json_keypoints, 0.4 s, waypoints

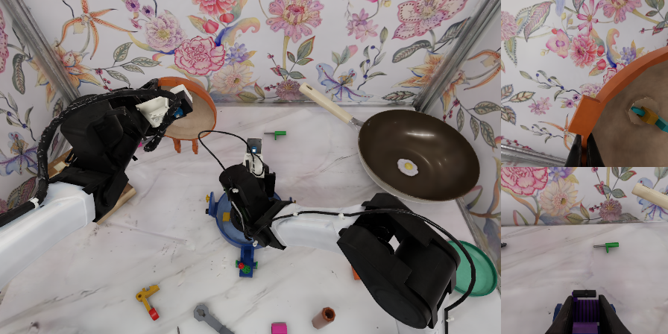R 447 -10 96, 94 -6 -33, -6 -100 0, 25. L 478 191 311, 98 -21 2, -7 -39 -92, 5. Camera 8 8 696, 58 -1 -81, 0 -100 1
{"right": {"points": [333.3, -3.2, 134.7, 448.0, 12.3, 95.7, 445.2, -32.7, 95.6]}, "left": {"points": [360.4, 217.0, 308.8, 476.7, 186.5, 299.5, 478.5, 196.1, 322.3]}}

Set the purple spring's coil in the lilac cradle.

{"right": {"points": [332.5, -0.3, 126.3, 446.6, 2.1, 87.9, 445.2, -17.8, 87.8]}, "left": {"points": [360.6, 217.2, 308.9, 477.1, 187.5, 301.7, 478.5, 195.3, 320.1]}}
